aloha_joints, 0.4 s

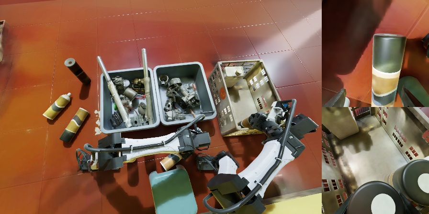R joints -54 54 49 -48 -21 -22, 200 -474 195, 64 -24 -74, -38 -92 -3, 57. L joints -80 120 101 -66 0 -29, 79 -110 89, 3 -9 -100, -77 -63 4, 75. Camera 6 4 818, 37 -2 -93, 1 -100 2
[-1.393, 2.101, 1.765, -1.147, 0.000, -0.500, 0.82, -0.936, 0.939, 0.859, -0.844, -0.372, -0.392, 0.62]

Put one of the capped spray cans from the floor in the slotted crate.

[-1.412, 2.253, 1.811, -1.096, 0.086, -0.487, 0.81, -1.004, 0.932, 0.783, -0.816, -0.461, -0.481, 0.17]
